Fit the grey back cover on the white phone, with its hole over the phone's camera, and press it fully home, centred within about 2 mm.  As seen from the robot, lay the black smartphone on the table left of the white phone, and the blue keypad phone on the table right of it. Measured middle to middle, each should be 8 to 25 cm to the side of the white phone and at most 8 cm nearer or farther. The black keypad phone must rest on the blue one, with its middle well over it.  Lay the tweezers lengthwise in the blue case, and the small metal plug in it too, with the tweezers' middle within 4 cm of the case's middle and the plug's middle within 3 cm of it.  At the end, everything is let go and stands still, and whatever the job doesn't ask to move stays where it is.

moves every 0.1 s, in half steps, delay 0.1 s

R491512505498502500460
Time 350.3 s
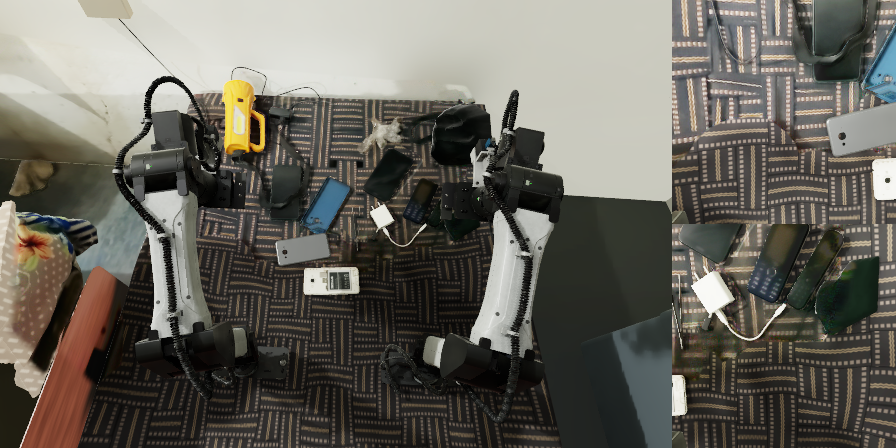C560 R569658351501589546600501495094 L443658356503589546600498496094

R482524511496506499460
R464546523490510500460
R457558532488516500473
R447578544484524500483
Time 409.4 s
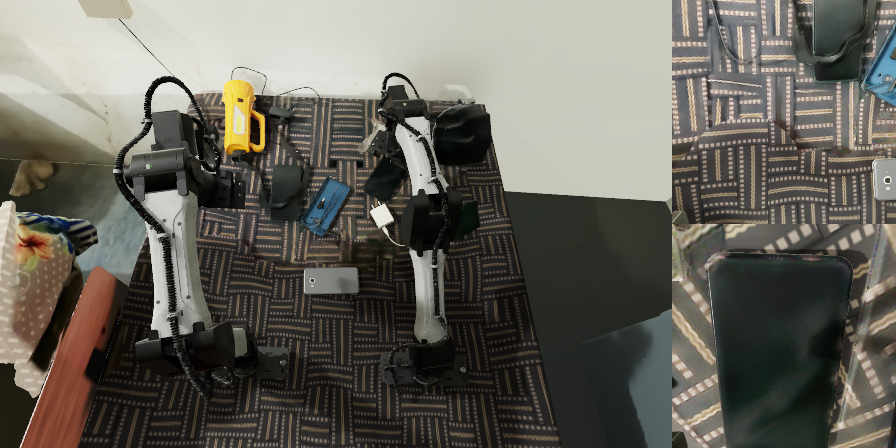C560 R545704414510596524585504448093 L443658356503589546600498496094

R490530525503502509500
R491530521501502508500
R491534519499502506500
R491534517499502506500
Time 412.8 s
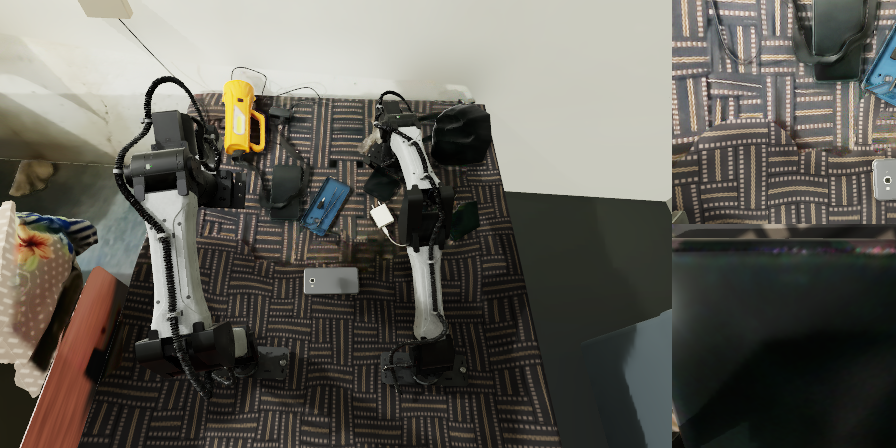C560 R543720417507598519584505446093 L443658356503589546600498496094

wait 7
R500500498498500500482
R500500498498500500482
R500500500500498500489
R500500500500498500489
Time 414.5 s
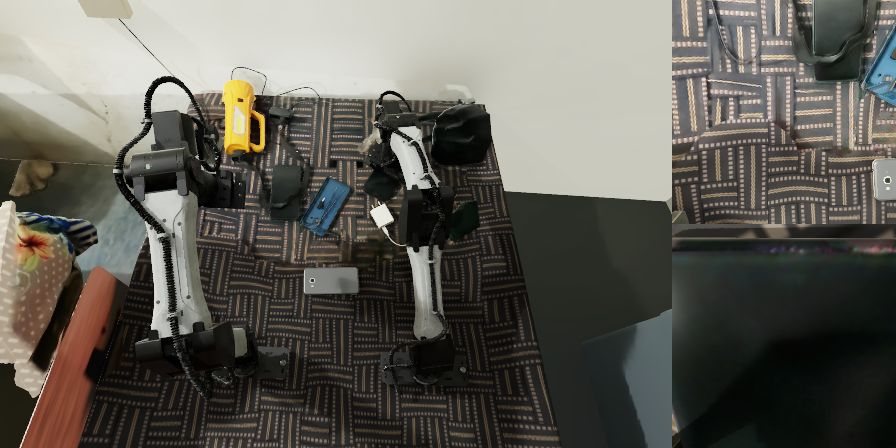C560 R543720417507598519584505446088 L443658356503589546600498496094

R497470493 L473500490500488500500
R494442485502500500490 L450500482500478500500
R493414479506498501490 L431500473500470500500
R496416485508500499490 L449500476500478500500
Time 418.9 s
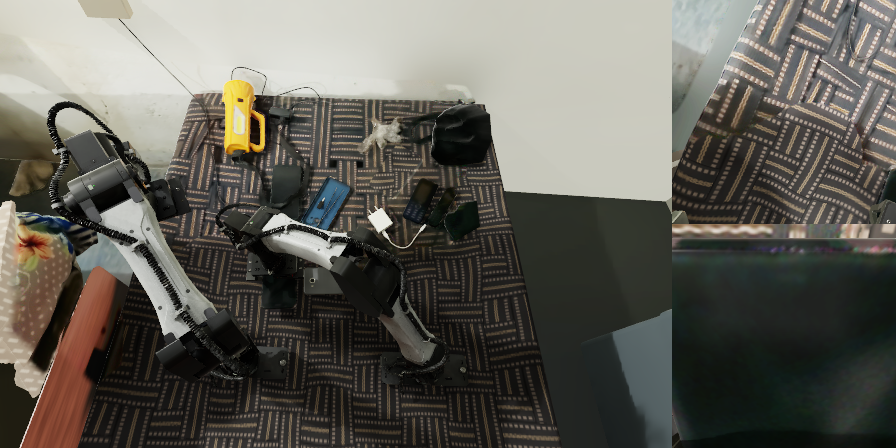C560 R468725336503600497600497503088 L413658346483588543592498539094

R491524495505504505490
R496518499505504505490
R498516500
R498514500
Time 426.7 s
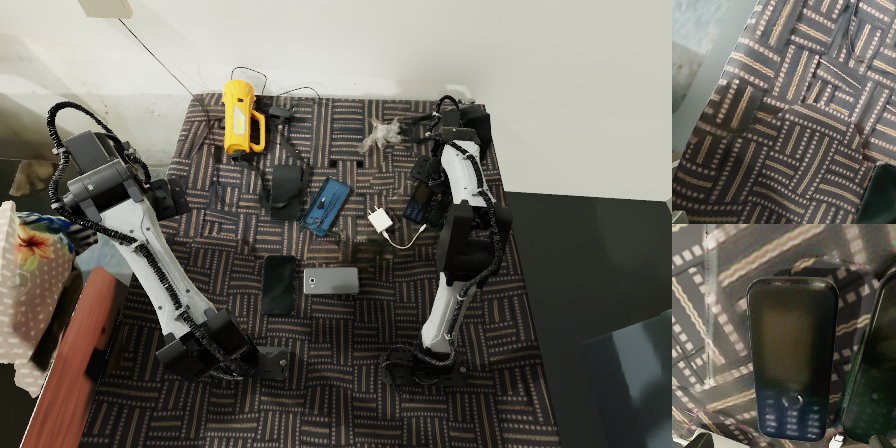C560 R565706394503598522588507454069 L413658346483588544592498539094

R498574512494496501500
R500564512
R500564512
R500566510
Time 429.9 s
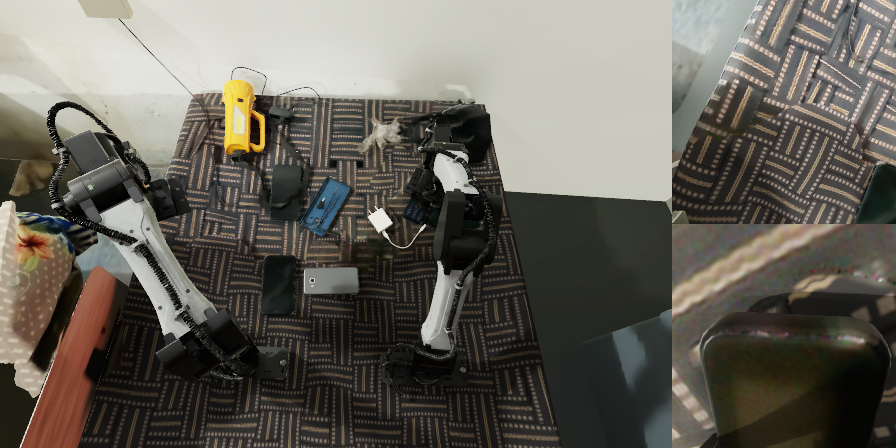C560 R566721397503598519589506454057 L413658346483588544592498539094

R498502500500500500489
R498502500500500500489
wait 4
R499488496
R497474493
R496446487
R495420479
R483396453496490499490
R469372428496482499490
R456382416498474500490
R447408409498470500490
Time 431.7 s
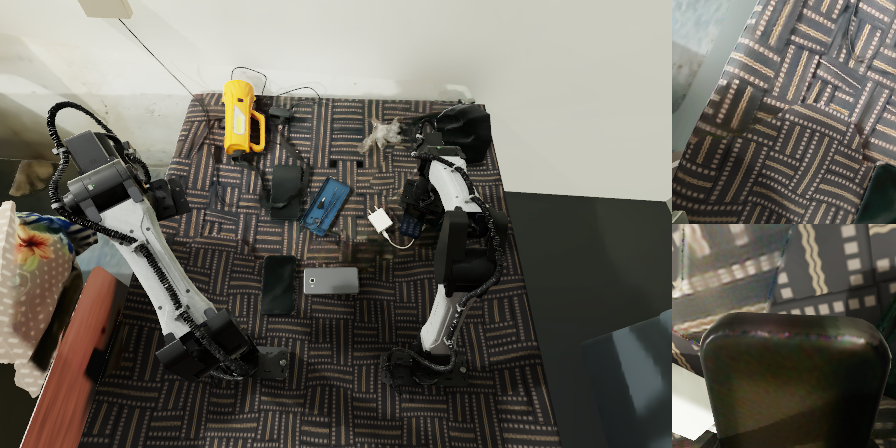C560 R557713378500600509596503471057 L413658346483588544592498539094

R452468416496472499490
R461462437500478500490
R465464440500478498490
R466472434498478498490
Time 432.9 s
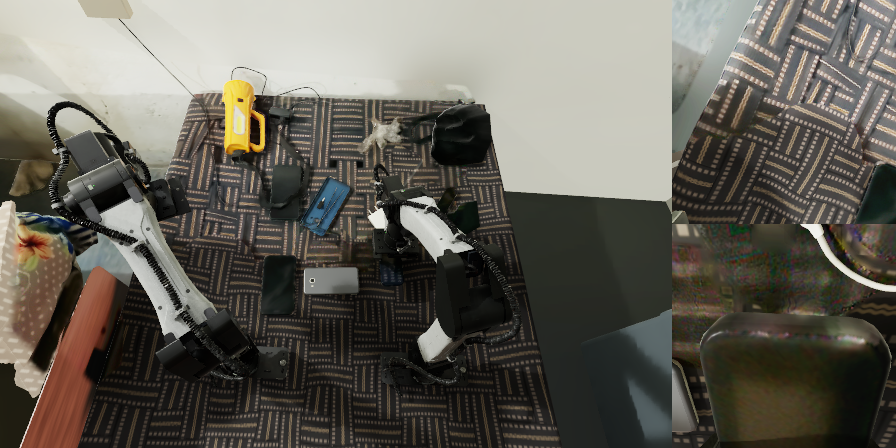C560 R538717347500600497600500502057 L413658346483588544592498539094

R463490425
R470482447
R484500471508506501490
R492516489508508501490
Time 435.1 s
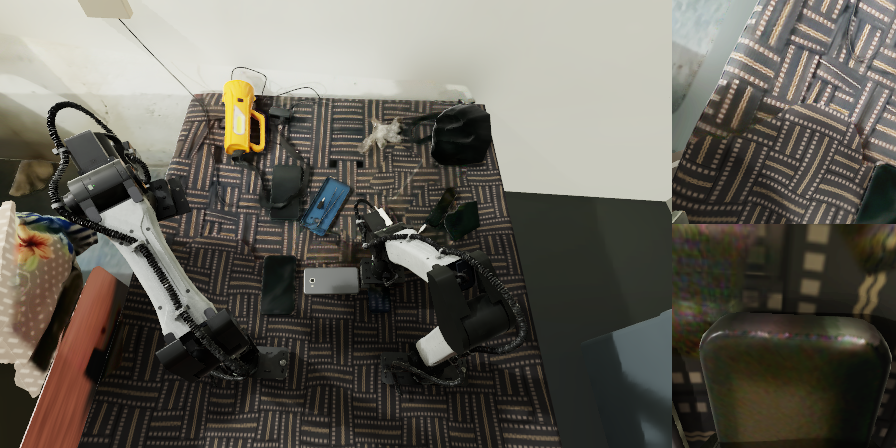C560 R532732335500600498600500502057 L413658346483588544592498539094

R502496498
R502496498
R502496500
R502496500
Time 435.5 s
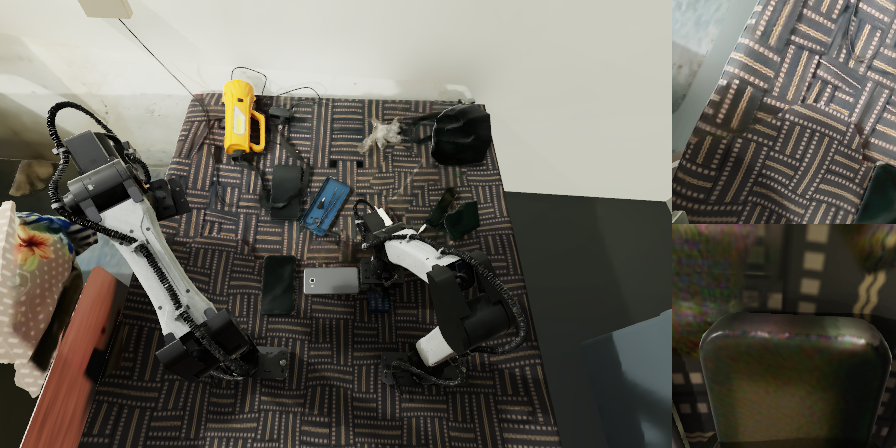C560 R532732335501600499600499502057 L413658346483588544592498539094

R502496500
R502496500
R502496500502500500514
R502496500502500500514
R502496500502500500511
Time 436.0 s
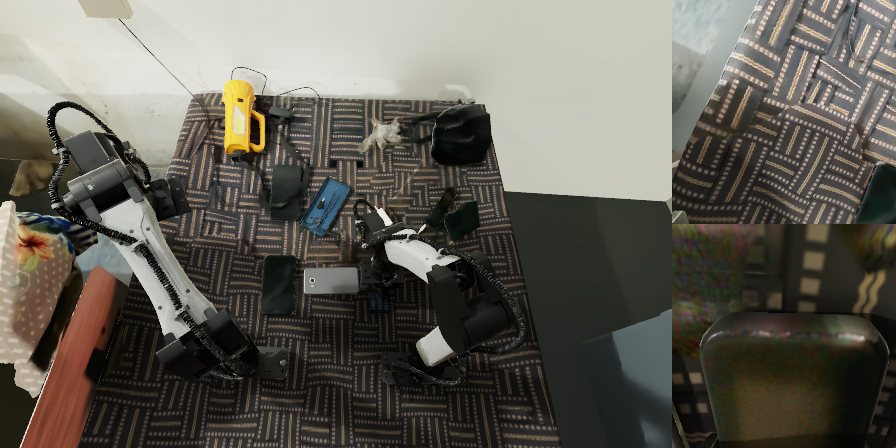C560 R532732335501600498600499502069 L413658346483588544592498539094

R502494502
R502494502
R502496502
R502482500
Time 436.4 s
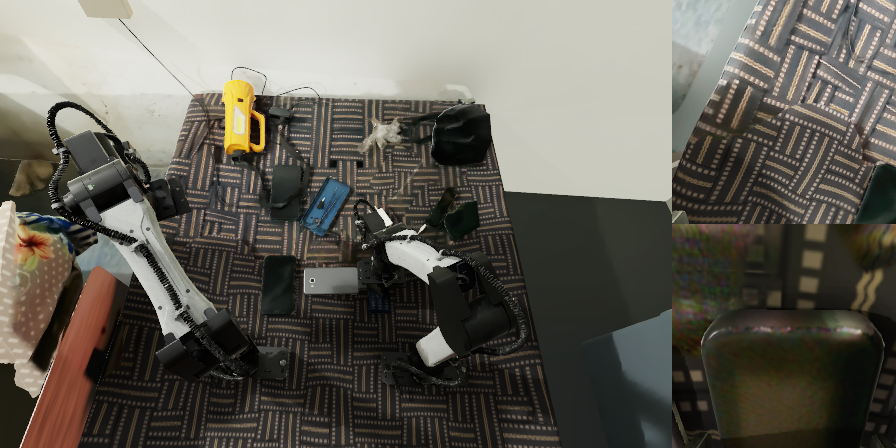C560 R532731335500600500600500502069 L413658346483588544592498539094

R500470500
R502442500
R501418504
R521398532500508500500
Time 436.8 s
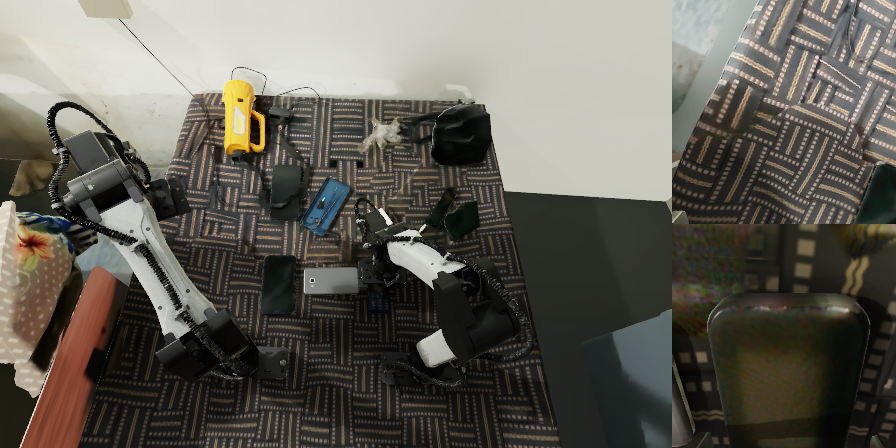C560 R532726335500600501600500502069 L413658346483588544592498539094

R547394548500516502500
R584418574498526502500
R604444589498530502500
R608466602495530503500
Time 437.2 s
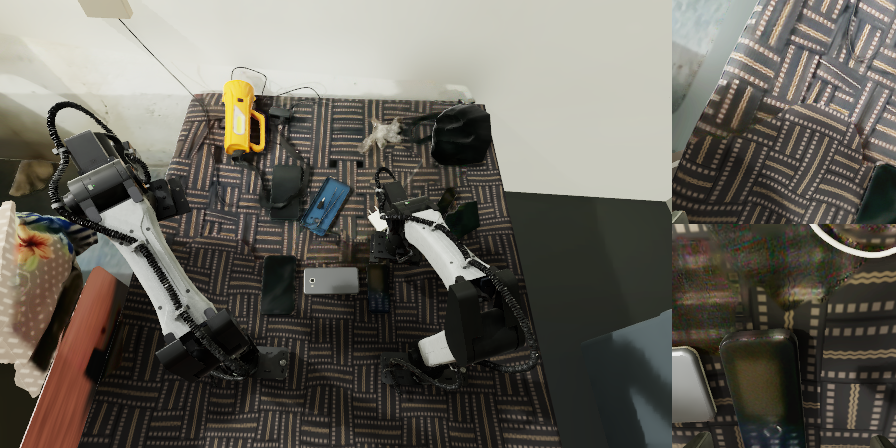C560 R543710349499600507599502485069 L413658346483588544592498539094

R606476610497530504500
R604476615501528506500
R603474619503530507500
R599482619503530509500
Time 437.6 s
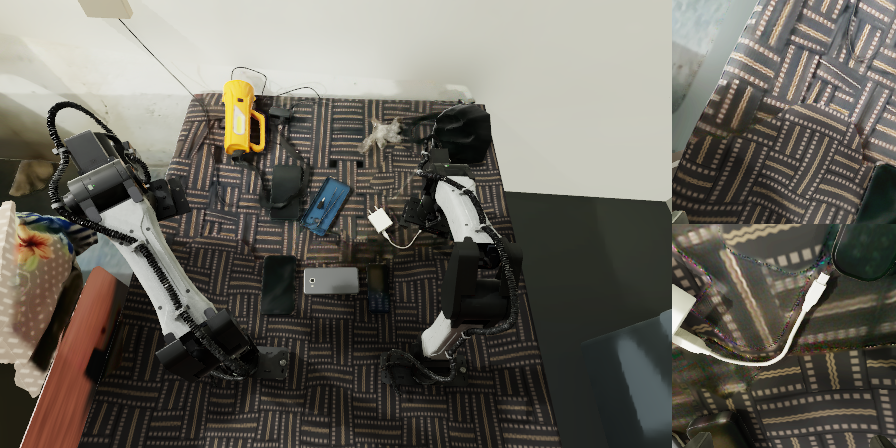C560 R562706368501600509594502465069 L413658346483588544592498539094

R594492614502530510500
R580502595500528510500
R568508581500526510500
R545512560498520512500
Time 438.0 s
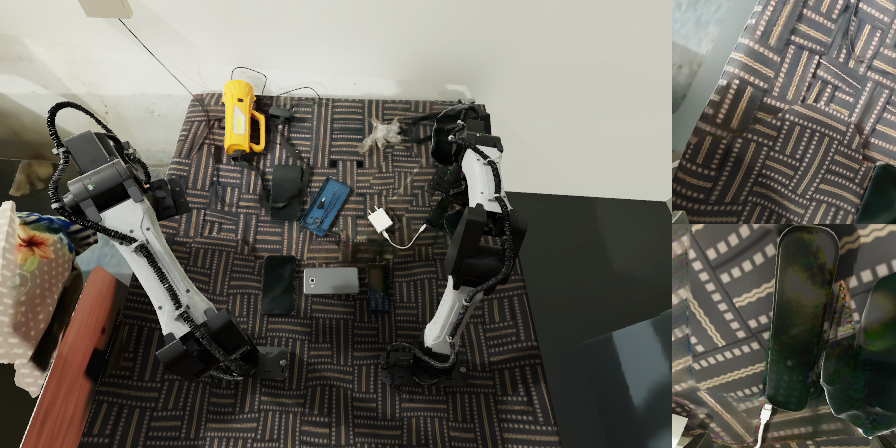C560 R579704386503599513587504451069 L413658346483588544592498539094

R533514546498516512500
R514516525496512512500
R502516512496508512500
R495514505496504512500
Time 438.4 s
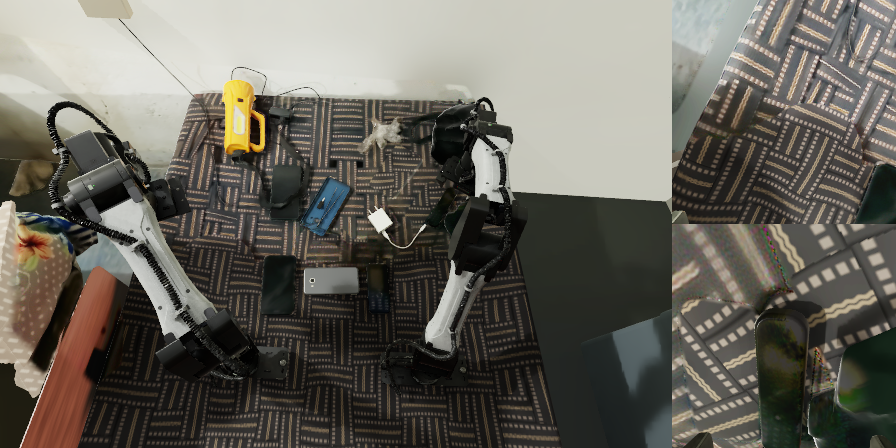C560 R584704391503599513584505445069 L413658346483588544592498539094

R495512507498502510500
R496512510498502510500
R496512510498502510500
R499512508499502508500
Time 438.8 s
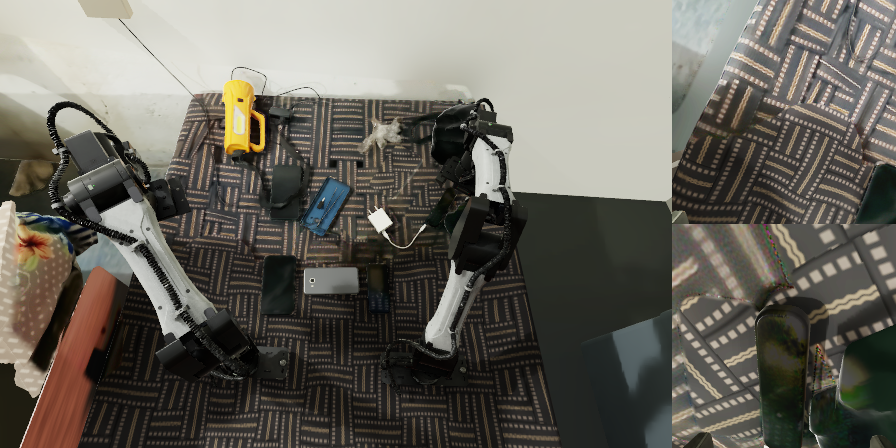C560 R583705391501599513583506445069 L413658346483588544592498539094

R499510504
R500504502
hold
hold
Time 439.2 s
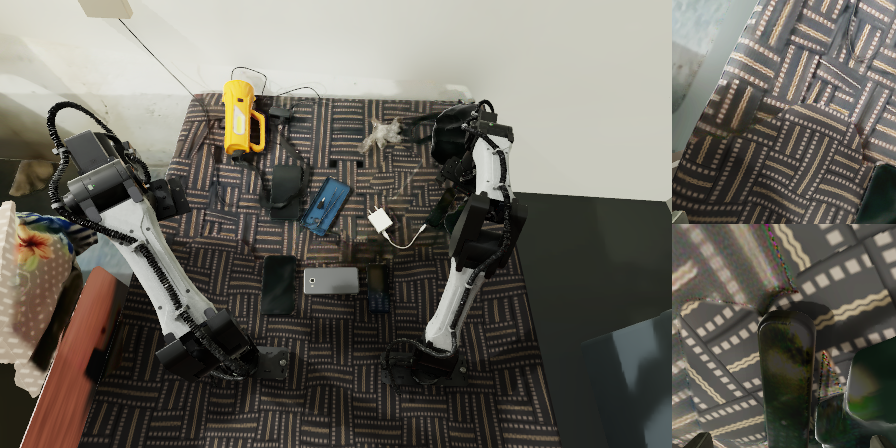C560 R583706392499599512583508444069 L413658346483588544592498539094

hold
hold
hold
R500512502501500496476
R497524506501500492476
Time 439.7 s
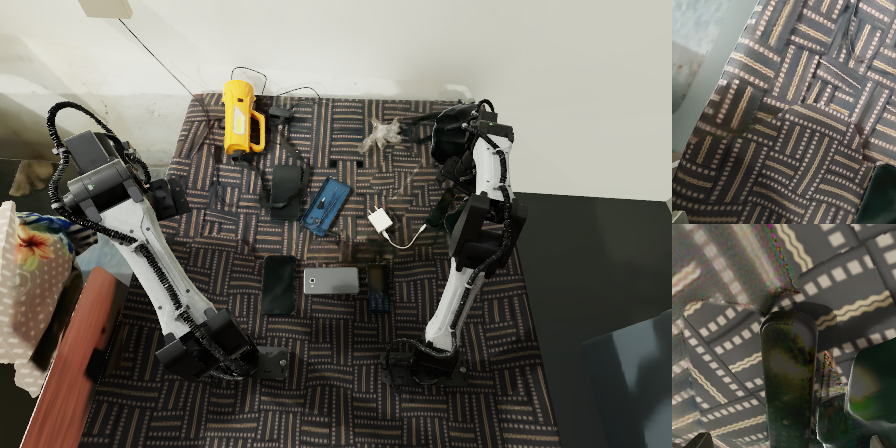C560 R583706392499599513583508444059 L413658346483588544592498539094

R496538510502498486487
R496548510502498484500
R498544514505498481500
R501526516507498481500
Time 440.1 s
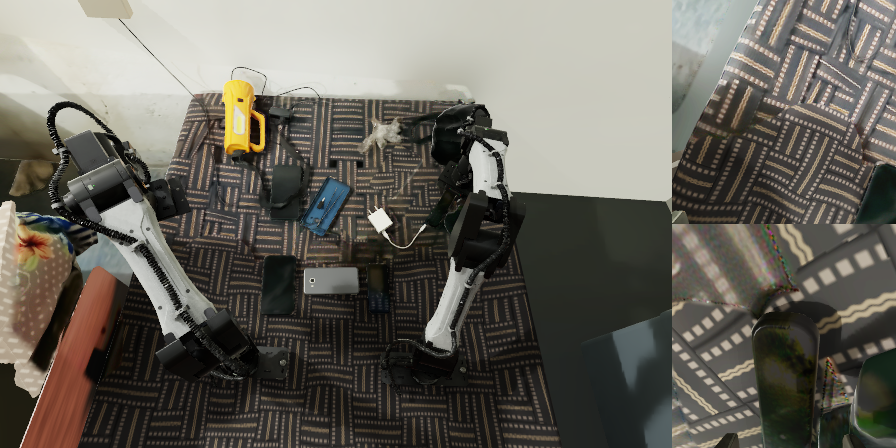C560 R582712391500599510583505444046 L413658346483588544592498539094

R507520517509500483500
R510516516508500485500
R509520509506500487500
R505518507504500488500
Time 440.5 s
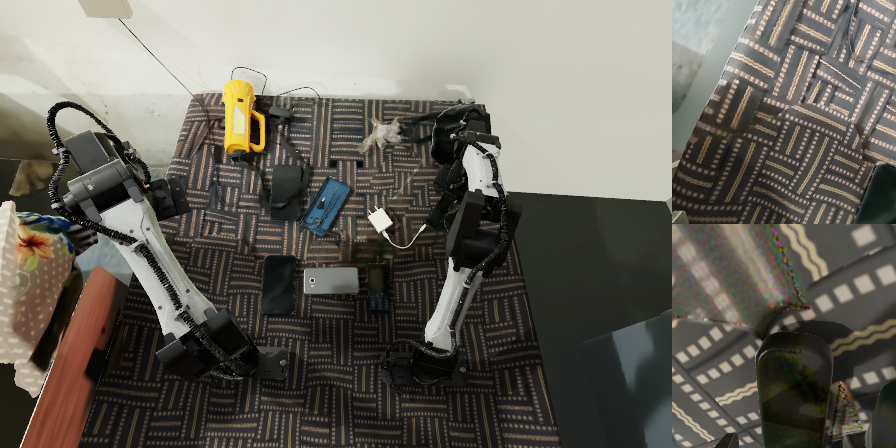C560 R582715393504599513583504444046 L413658346483588544592498539094

R505518507504498488500
R505520507504498490500
R503524507502498490500
R503520505502498490500
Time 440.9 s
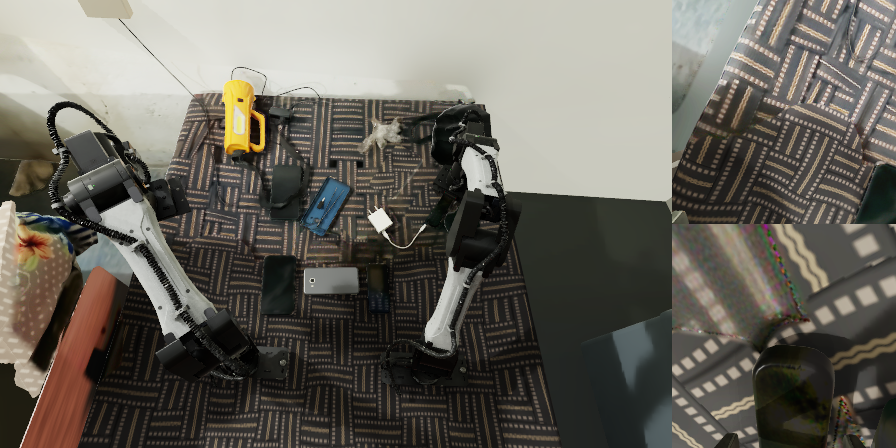C560 R582716394505599514583504444046 L413658346483588544592498539094

R504518503501498492500
R502518500499498492500
R502516500499498492500
R502516500499498492500
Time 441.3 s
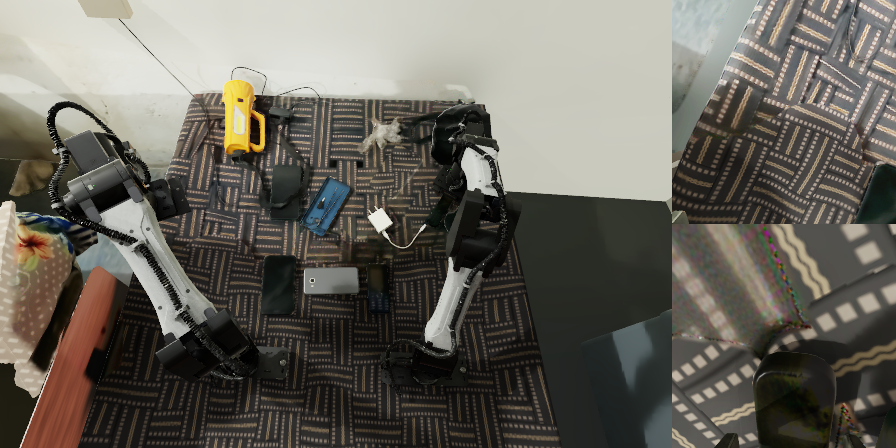C560 R582717394505599514583504444046 L413658346483588544592498539094

R502516500499498492500
R500514500499498494500
R502508500
R502504502
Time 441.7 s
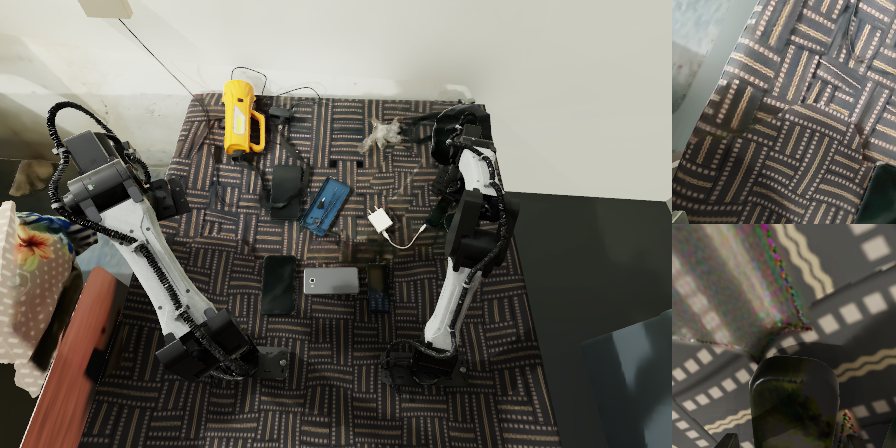C560 R582719394507599514583502445046 L413658346483588544592498539094

hold
hold
hold
hold
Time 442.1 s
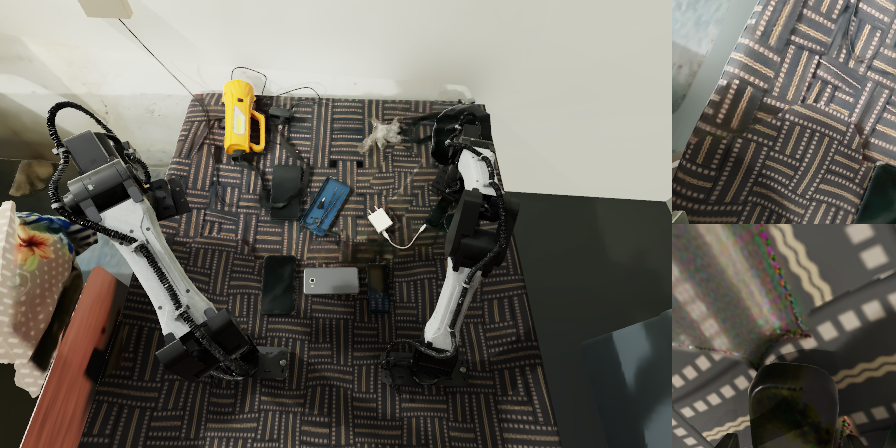C560 R583719394508599514583501445046 L413658346483588544592498539094

R498500498500500500475
R498500498500500500475
R498500498500500500487
R500500498500500500490
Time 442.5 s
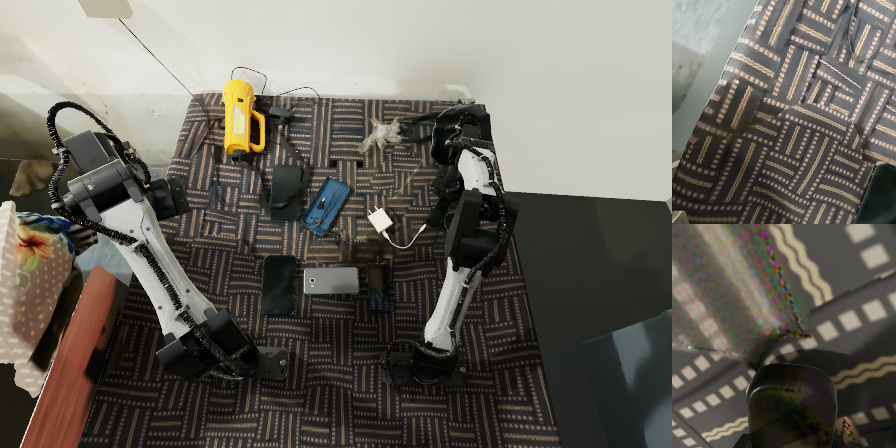C560 R583719394508599514583501445032 L413658346483588544592498539094

R500498498500500500490
R500498498500500500490
R498500498
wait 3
R499484496
R497470493
R494444489
R490416486
R469392463500492500490
R453370448502486500490
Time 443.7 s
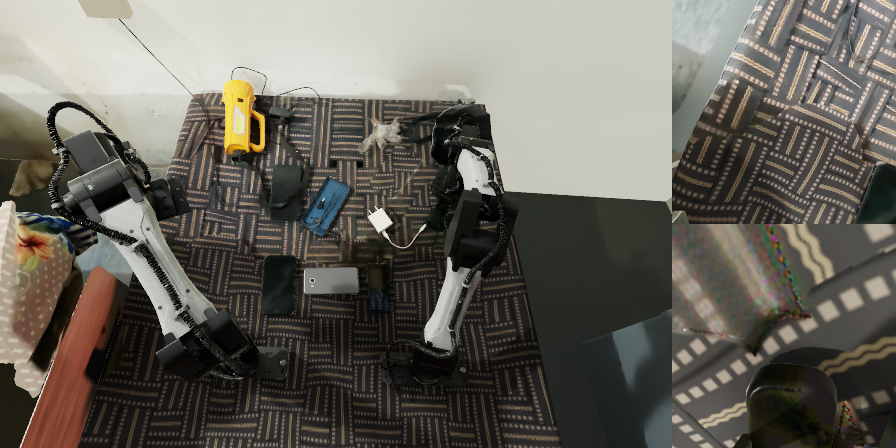C560 R581717392507599510584499446032 L413658346483588544592498539094

R424392417502476502490
R402432390497466504490
R389478369491460505490
R386500377491458507490
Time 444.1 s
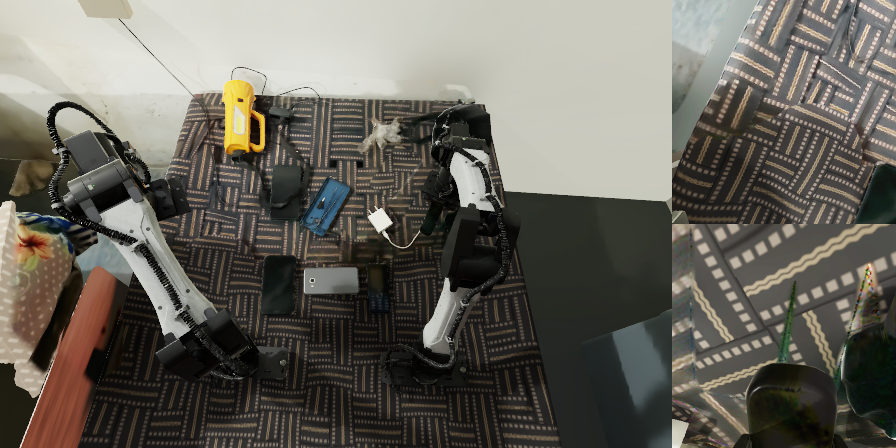C560 R567708375506600508591498459032 L413658346483588544592498539094

R389502392495458507490
R390498402501458508490
R391494410503462509490
R394496413503464509490
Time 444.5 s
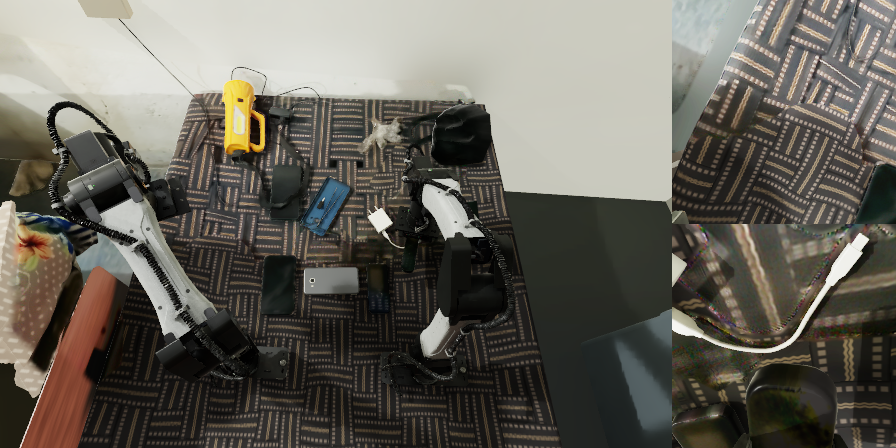C560 R551713357505600500598495479032 L413658346483588544592498539094

R406494427502470510490
R419496435500478510490
R438490454502486510490
R449488466502492510490
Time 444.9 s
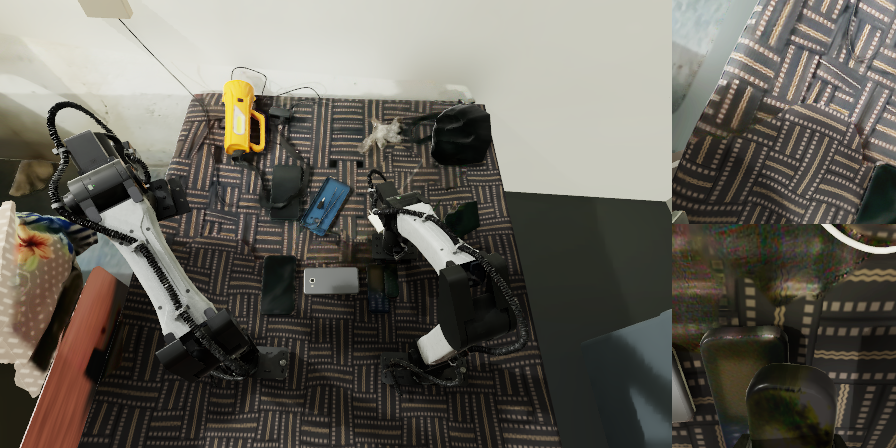C560 R536716341506600498600494501032 L413658346483588544592498539094

R466482485504500511490
R478480497504504511490
R486478502504506511490
R488478502505504509490
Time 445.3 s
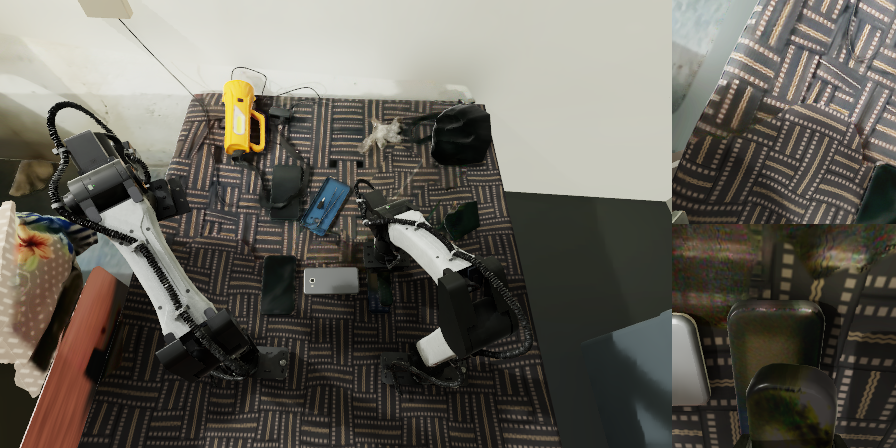C560 R534717339505600498600495503032 L413658346483588544592498539094

R488478502505504509490
R488478502505504509490
R490480502503502509490
R492484501501502506490
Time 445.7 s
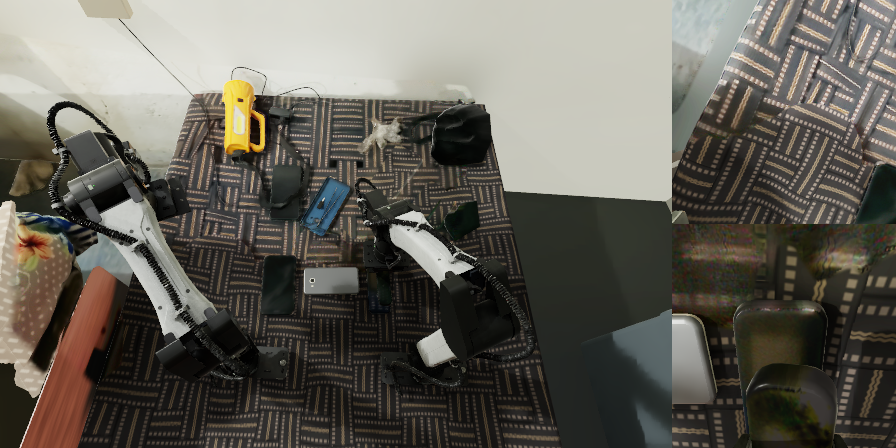C560 R533715339503600499600497502032 L413658346483588544592498539094

R494490501
R497490504
R499490504
R500492502
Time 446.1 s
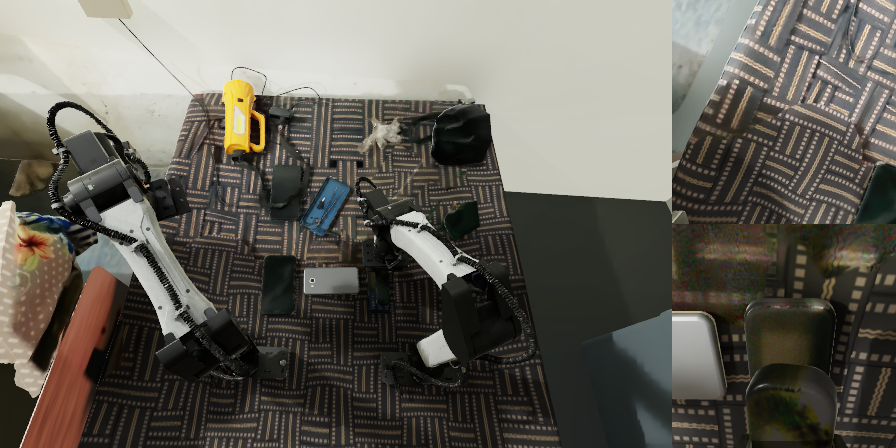C560 R532715340501600500600499501032 L413658346483588544592498539094

R502496500
hold
hold
hold
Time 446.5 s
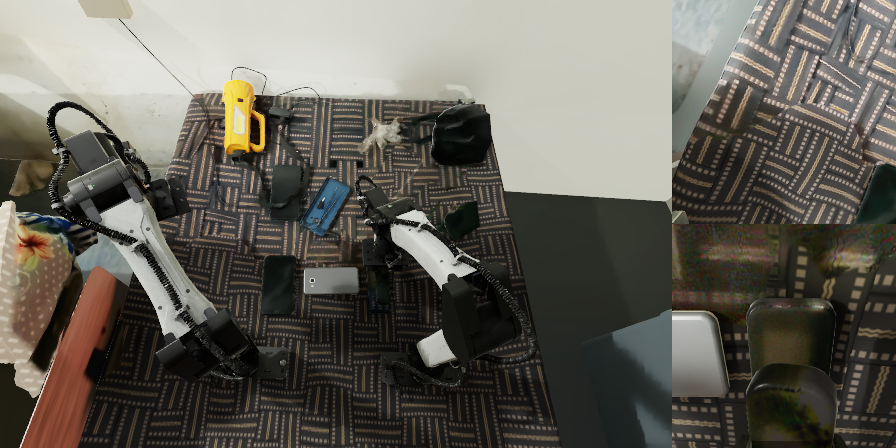C560 R532714339501600499600499501032 L413658346483588544592498539094

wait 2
R502514500
R500526502
R500544502
R500556502
R502564500
R502556502
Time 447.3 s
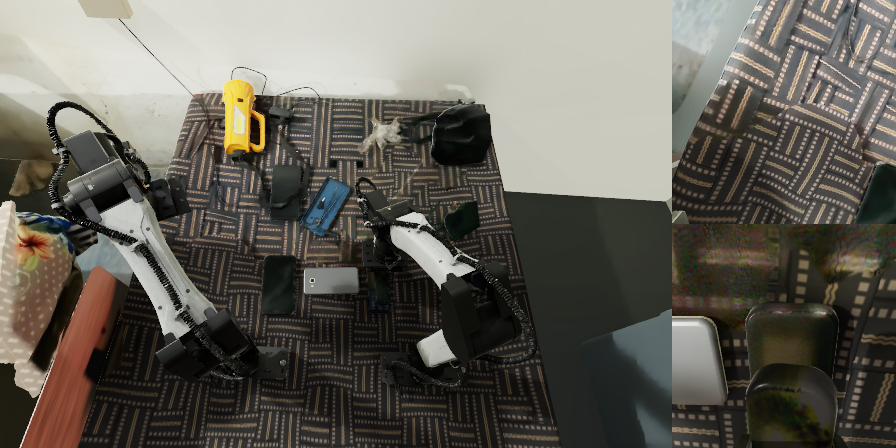C560 R532717339501600500600499501032 L413658346483588544592498539094

R502552502
R500548500
R502548498
R502548498
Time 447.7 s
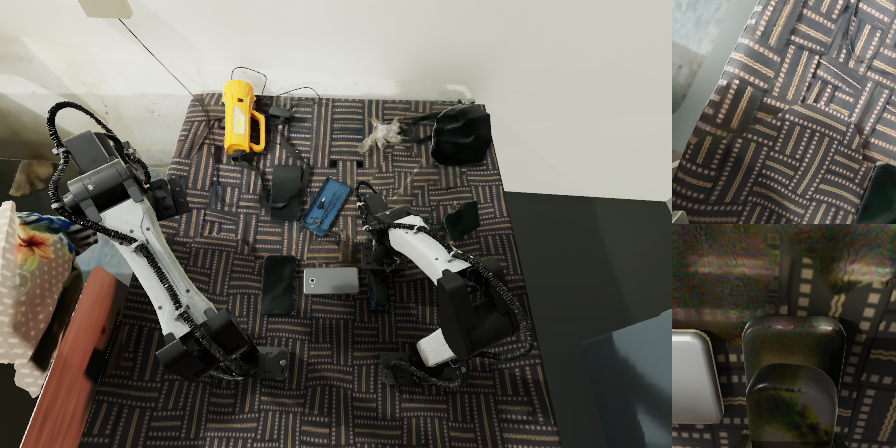C560 R532721340500600501600500501032 L413658346483588544592498539094

R503548496
R503548496
R503546494
R503540494
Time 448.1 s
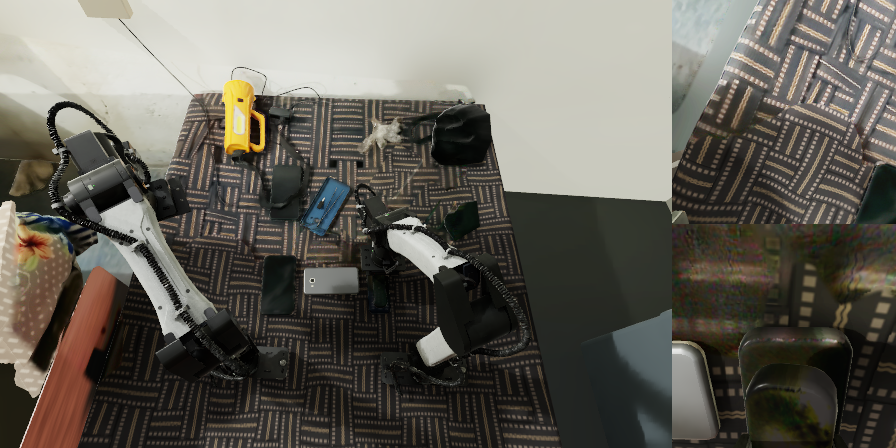C560 R532724340500600501600500501032 L413658346483588544592498539094

R503534494
R505532493
R505532491
R505532491494498497490
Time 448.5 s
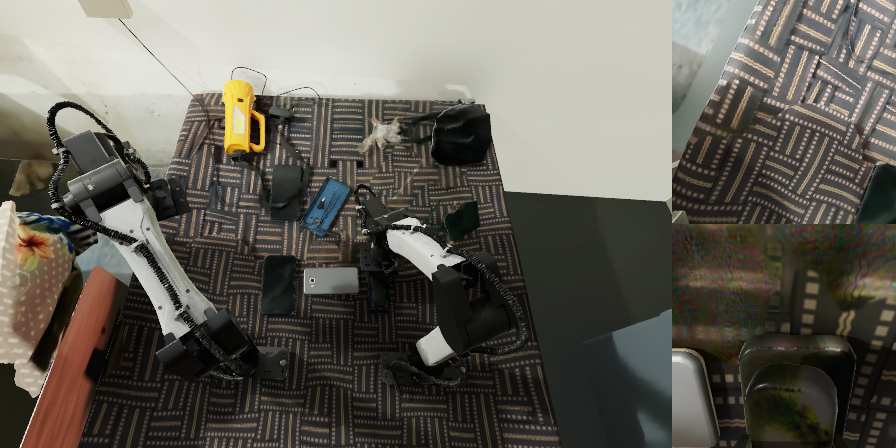C560 R531724341500600502600500501032 L413658346483588544592498539094

R505530491494498497490
R505524493
R503512496
R500504500
